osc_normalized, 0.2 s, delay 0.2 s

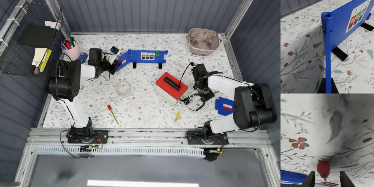R 231 -321 25, 17 -34 -92, 91 42 1, 35. L 428 165 67, 59 -62 -51, -73 -69 -1, 4. Camera -196 23 840, 47 2 -88, 1 -100 -1

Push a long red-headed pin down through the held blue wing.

[-0.002, 0.000, -0.004, 0.000, 0.000, 0.000, 0.21, 0.000, 0.000, 0.000, 0.000, 0.000, 0.000, 1.00]
